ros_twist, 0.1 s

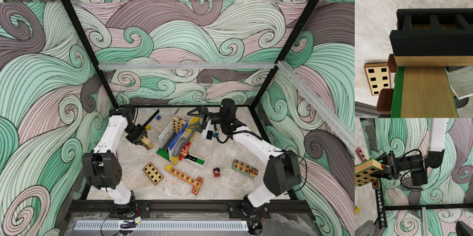R 319 1 344, -10 100 -2, 7 3 100, 88. L 309 256 176, 5 -29 -96, 75 -62 22, 43. Camera -116 52 876, 65 1 -76, 0 -100 -1

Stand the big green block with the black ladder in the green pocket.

right_twist: {linear: {x: 0.000, y: 0.000, z: 0.000}, angular: {x: 0.00, y: 0.00, z: 0.00}}
right_gripper: {position: 0.088}
left_twist: {linear: {x: -0.013, y: -0.058, z: -0.007}, angular: {x: -0.32, y: 0.29, z: 0.11}}
left_gripper: {position: 0.000}
